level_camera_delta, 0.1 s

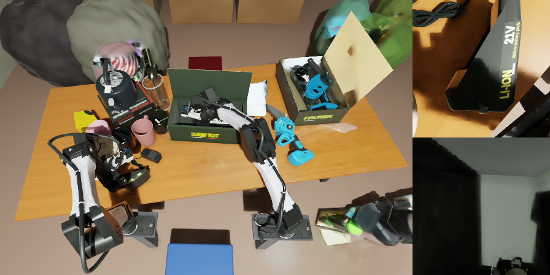R -75 956 674, -58 78 21, 11 -18 98, 15. L -359 850 347, 13 98 12, 70 -1 -72, 91. Camera 978, -2 85 52, 100 2 0

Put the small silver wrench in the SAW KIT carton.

R491492499499498507485 L500500500500500500501
